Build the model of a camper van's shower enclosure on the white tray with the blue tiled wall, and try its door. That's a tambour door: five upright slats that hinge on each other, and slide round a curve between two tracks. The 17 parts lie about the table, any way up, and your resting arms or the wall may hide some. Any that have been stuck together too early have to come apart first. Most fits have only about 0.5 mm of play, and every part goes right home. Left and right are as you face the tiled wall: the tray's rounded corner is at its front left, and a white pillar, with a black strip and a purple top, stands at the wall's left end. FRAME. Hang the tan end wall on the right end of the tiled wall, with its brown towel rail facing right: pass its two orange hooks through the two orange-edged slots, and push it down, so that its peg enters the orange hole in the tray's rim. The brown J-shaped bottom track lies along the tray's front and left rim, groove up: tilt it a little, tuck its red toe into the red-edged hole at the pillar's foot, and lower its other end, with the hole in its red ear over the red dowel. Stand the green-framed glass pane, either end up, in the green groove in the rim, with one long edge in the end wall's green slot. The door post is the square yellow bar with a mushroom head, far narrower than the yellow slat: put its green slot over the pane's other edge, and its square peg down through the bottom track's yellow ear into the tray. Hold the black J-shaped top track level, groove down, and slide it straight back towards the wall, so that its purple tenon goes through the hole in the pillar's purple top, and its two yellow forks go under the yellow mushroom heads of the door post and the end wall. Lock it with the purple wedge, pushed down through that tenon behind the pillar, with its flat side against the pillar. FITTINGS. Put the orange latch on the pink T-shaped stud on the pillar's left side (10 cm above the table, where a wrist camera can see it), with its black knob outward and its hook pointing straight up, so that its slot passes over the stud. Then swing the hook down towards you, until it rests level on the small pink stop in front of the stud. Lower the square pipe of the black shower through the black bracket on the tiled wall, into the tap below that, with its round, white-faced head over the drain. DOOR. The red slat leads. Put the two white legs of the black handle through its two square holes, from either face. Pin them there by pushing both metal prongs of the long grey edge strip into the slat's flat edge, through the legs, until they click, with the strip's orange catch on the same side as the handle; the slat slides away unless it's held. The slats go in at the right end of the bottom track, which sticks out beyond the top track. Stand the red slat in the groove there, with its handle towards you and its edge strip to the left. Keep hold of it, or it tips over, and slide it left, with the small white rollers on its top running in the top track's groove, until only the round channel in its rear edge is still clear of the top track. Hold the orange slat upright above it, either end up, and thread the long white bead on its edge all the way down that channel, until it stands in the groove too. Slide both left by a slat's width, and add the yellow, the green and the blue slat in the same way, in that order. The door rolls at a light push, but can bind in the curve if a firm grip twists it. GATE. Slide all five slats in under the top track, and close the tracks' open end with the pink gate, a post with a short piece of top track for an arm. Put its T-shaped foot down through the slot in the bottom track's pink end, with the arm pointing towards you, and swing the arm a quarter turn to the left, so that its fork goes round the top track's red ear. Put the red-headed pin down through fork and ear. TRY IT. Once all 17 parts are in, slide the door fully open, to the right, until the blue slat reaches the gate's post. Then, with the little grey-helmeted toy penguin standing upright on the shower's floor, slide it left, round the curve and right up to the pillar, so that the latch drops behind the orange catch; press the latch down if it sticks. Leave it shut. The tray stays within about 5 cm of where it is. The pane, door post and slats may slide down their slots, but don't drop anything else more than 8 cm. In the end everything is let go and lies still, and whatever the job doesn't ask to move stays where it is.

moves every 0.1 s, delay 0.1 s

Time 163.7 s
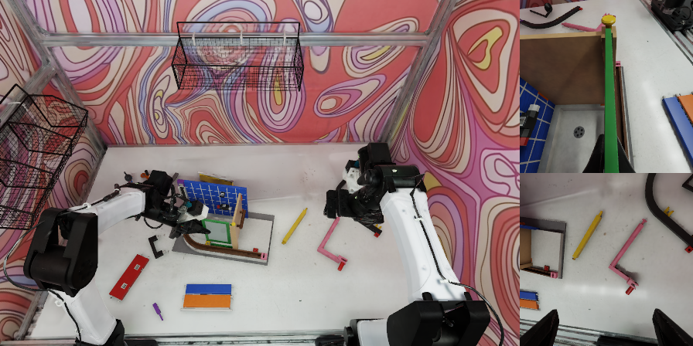C551 R553661347485594532599517496085 L462690350584554491485508401004

L504500498496501499497
L504500495496501499497
L504499493497501499497
L504503491497501499497
L504505490497500498497
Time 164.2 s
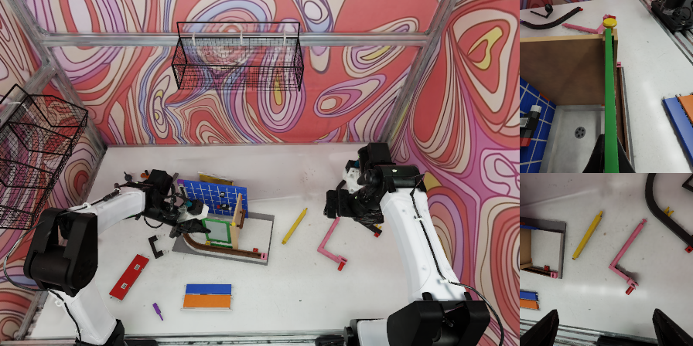C551 R553661347485594532599517496085 L462690350584554491485508401004

L506506492496500499497
L507506496497501498497
L508504499498501498497
L507505500498501497497
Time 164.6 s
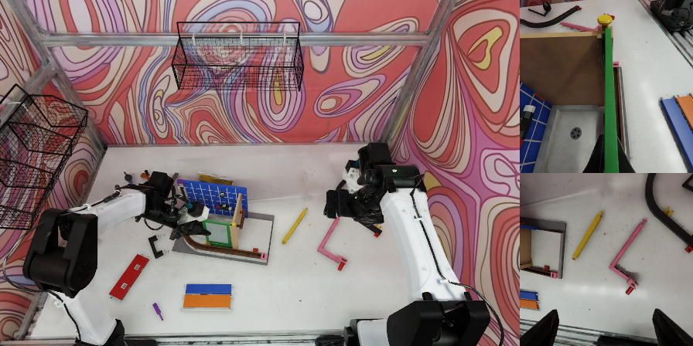C551 R553661347485594532599517496085 L462691349584554491485506401004

L507506502497500495497
L507506501497500495497
L507506500496500495497
L506506499496501496497
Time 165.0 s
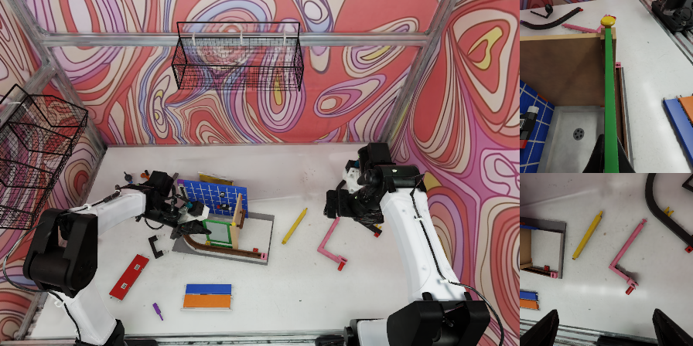C551 R553661347485594532599517496085 L462691350584553492485508401004

L506506499496501496497
L506506499496501496497
L506506499496501496497
L505505499497500497497
L504504500
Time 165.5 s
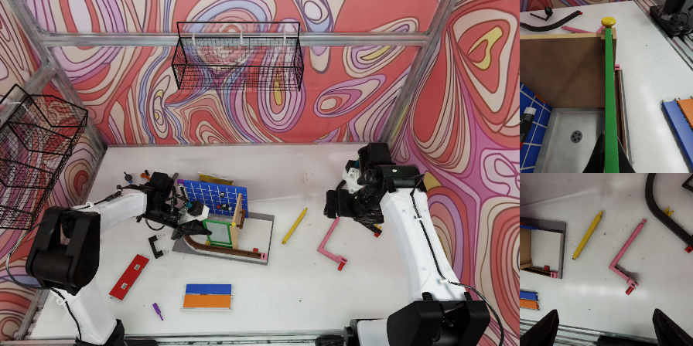C551 R553661347485594532599517496085 L463691350586551490485505401004

L504503499
L504503499
L504503498
L504502498
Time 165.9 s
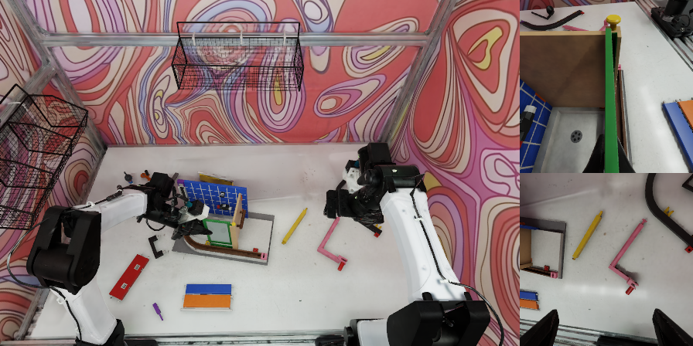C551 R553661347485594532599517496085 L463692350586551491487504401004

L504502498
L504502498
L504502498
L503502498
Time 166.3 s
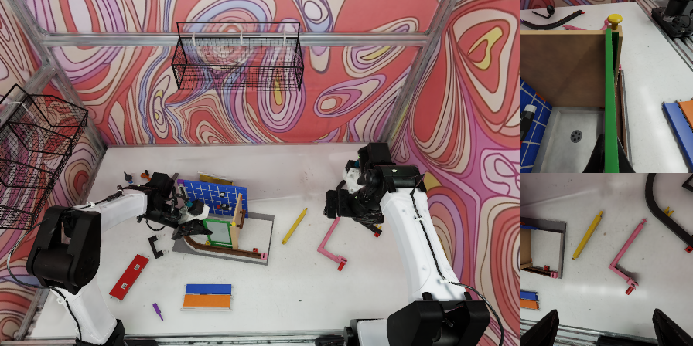C551 R553661347485594532599517496085 L463692350586551491487504401004

L503502498
L503502498
L501501498501502501497
L498500498
L495500499501502503497
L493499499501501504497
L490499499501501505497
L487499500501501505497
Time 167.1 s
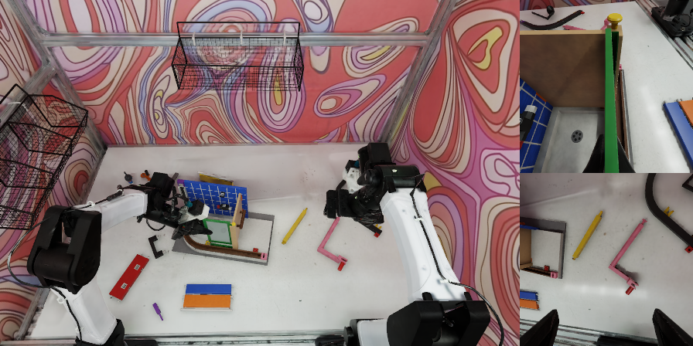C551 R553661347485594532599517496085 L463692350586551490486505401004

L488499500501501505497
L489500499500501505497
L489501500500500505497
L490502500500499505497
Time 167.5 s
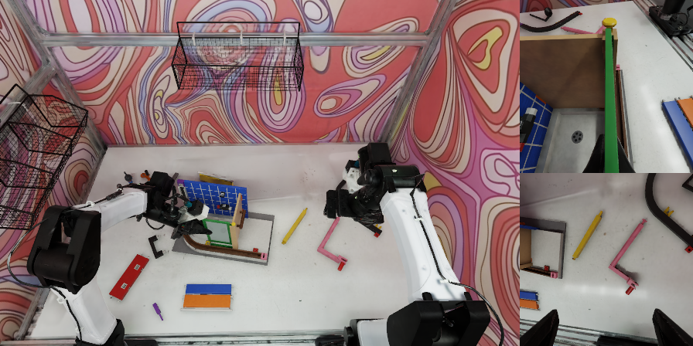C551 R553661347485594532599517496085 L463691350585551489484506401004

L490502501500499505497
L490502501500499505497
L491501501500499504497
L494501501
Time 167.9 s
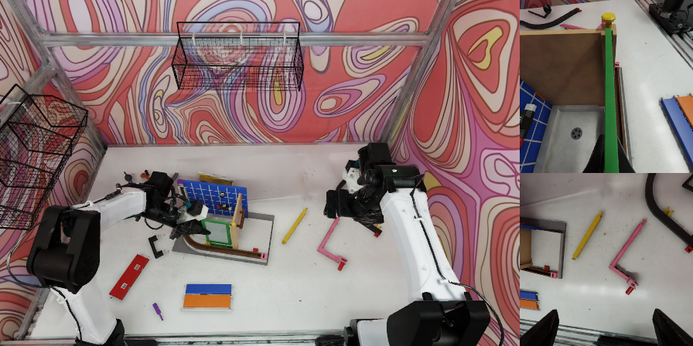C551 R553661347485594532599517496085 L461691350584553490485505401004

L497500500
hold
hold
hold
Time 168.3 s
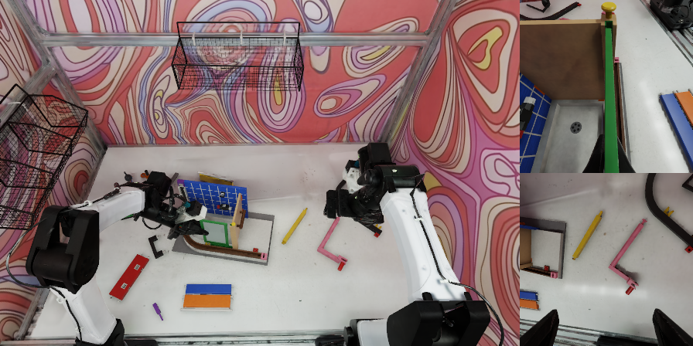C551 R553661347485594532599517496085 L460692350583555490485505401004

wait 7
L504499498
L508499495500501499497
L508499494
L507501492
L505501491
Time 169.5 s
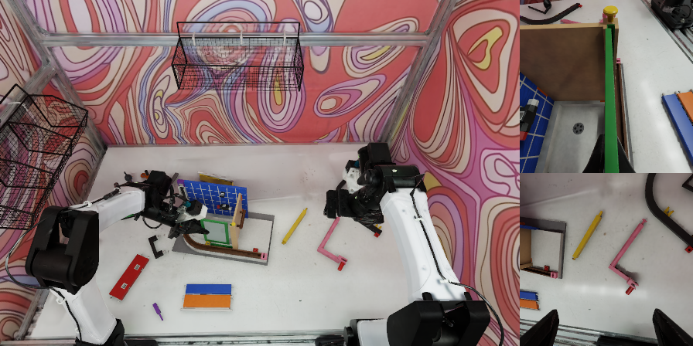C551 R553661347485594532599517496085 L461691351583554491485507401004

L504501489
L504500491497500499497
L504498492497500499497
L504500495497500499497
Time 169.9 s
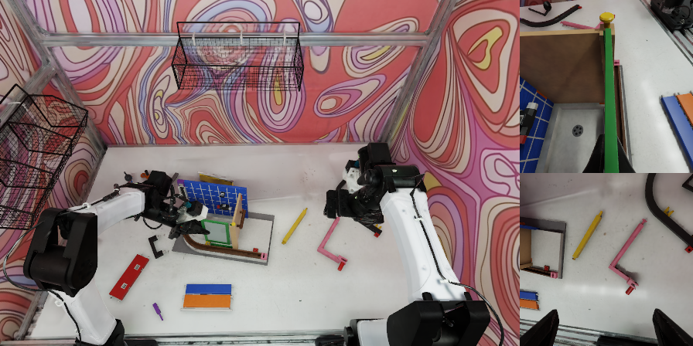C551 R553661347485594532599517496085 L461691350583554491485507401004

L505501497497501499497
L505503497497501499497
L505506497497501499497
L505507494497501498497
L505507492497501498497
L505506490497501498497
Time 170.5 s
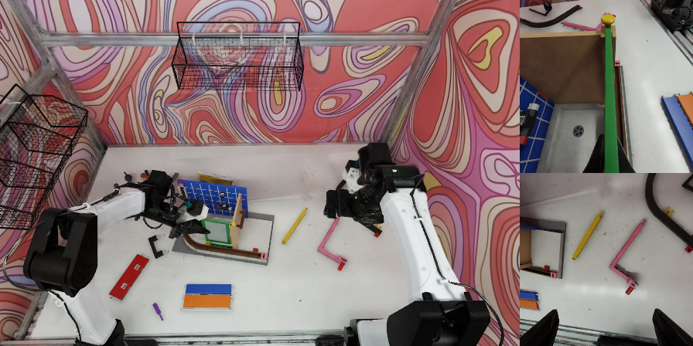C551 R553661347485594532599517496085 L461691350583554491485508401004

L504504487496501498497
L505500489496500498497
L505496493497500498497
L507498495497500498497
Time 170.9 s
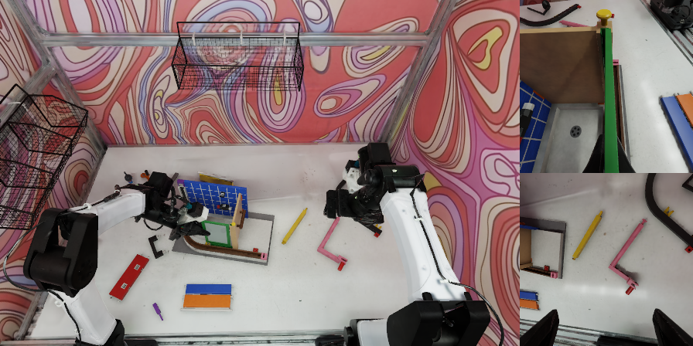C551 R553661347485594532599517496085 L462691349583554491485506401004

L508501497497501498497
L508503498497501498497
L507504500497501496497
L507505502497500494497
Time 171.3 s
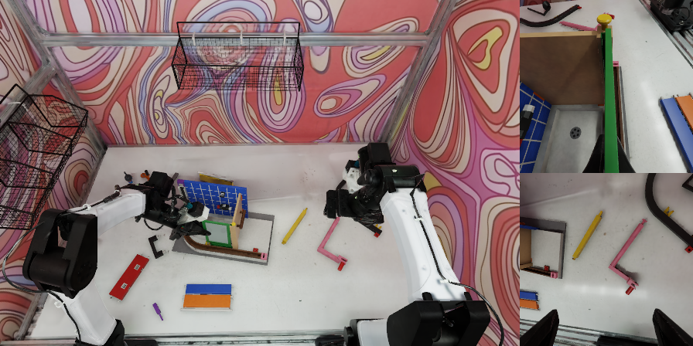C551 R553661347485594532599517496085 L462691349584554491485506401004

L507505502497500495497
L507505501497500495497
L507504499497501496497
L506505498496501496497
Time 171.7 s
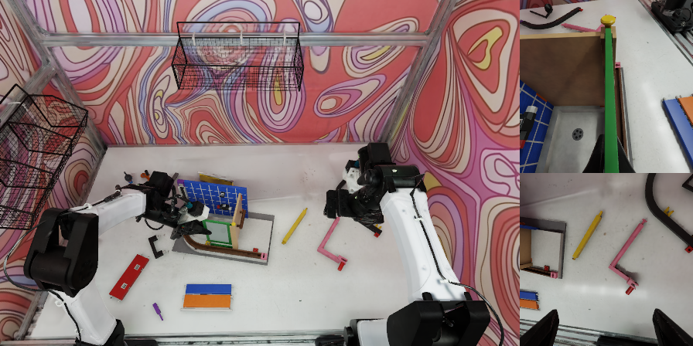C551 R553661347485594532599517496085 L462691350584553491485507401004

L506505498496501496497
L506505498497501496497
L505504499497500497497
L504503500
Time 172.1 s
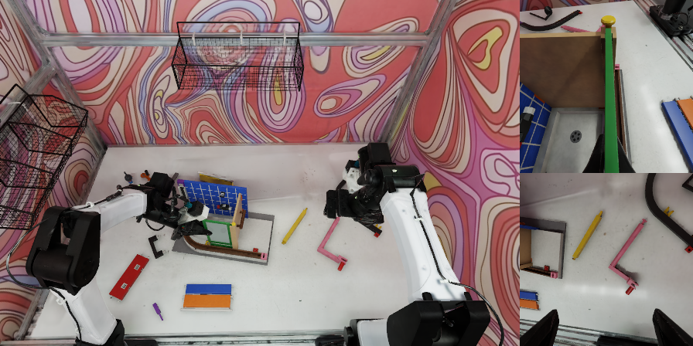C551 R553661347485594532599517496085 L463691350586551490485505401004

L504503499
L504502498
L503502498
L503502498
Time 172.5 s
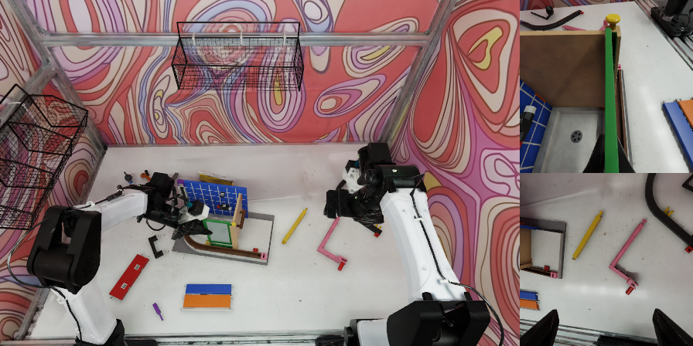C551 R553661347485594532599517496085 L463692350586551490486504401004

L503502498
L503502498
L503501498
L503501497
L503501497
L501501498501501501497
L498500498
L495499499501501503497
L493499499501501504497
L490499499501501505497
L487499500501501505497
L487499500501500505497
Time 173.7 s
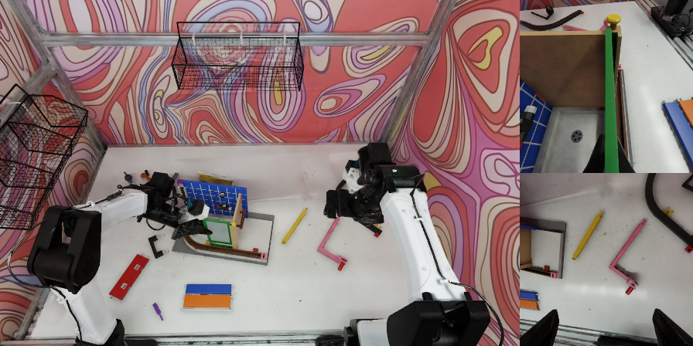C551 R553661347485594532599517496085 L463691350585551490485505401004

L489500499501500505497
L489501499500500505497
L490501500500500505497
L490501500500499505497
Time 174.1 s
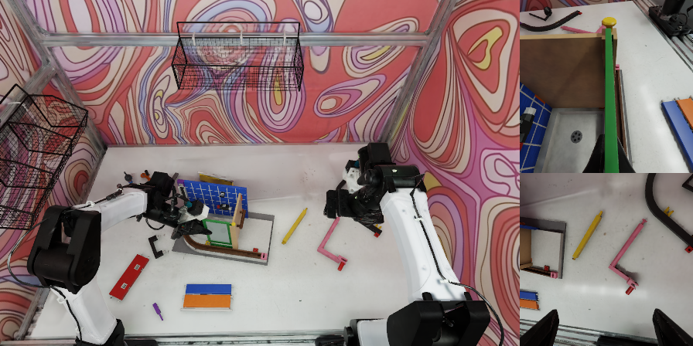C551 R553661347485594532599517496085 L462691350585551489484505401004

L490502501500499504497
L491502501500499504497
L493501501501500503497
L497500500
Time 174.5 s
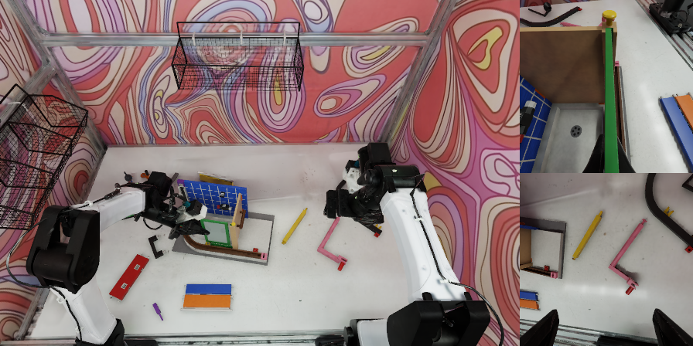C551 R553661347485594532599517496085 L460691350584554490485505401004

hold
hold
hold
hold
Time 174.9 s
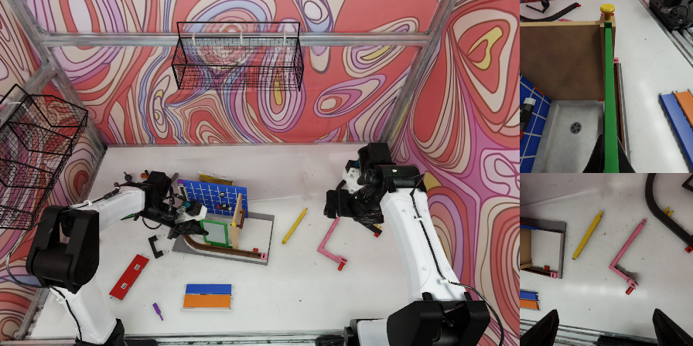C551 R553661347485594532599517496085 L460692350583554490484505401004

hold
L504500498
L508501495
L508501495
L507500495499500499497
L506497494
L504496493
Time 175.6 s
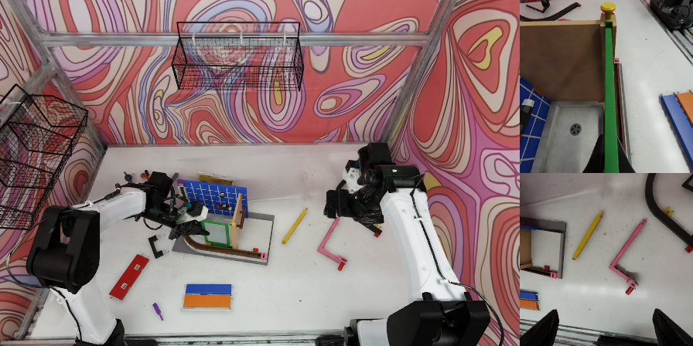C551 R553661347485594532599517496085 L461692350583554490485505401004

L504497492
L504499490
L505503492
L505504495
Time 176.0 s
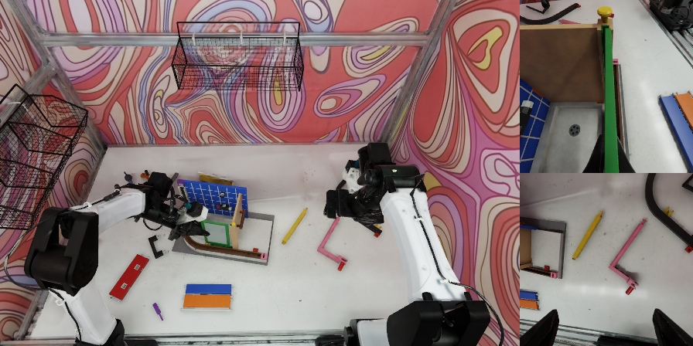C551 R553661347485594532599517496085 L461692349583554490485505401004

L505502499
L505501501
L505498500
L506496500
